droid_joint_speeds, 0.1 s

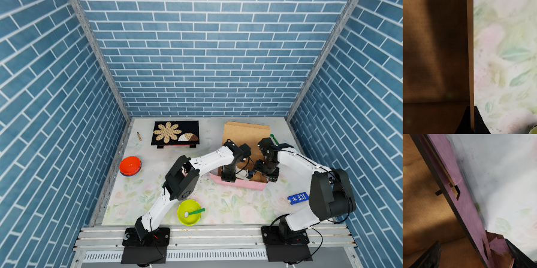R joints 12 89 57 -57 1 42, 258 -255 74, 3 -2 -100, -50 -86 0, 72. L joints -55 132 115 -73 3 44, 245 -69 72, -4 -3 -100, -98 17 3, 2. Camera -135 77 889, 64 -2 -77, -1 -100 1

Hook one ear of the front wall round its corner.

[-0.10, -0.05, -0.06, 0.00, -0.01, 0.24, 0.23, 0.00, 0.00, 0.00, -0.01, 0.00, 0.00, 1.00]
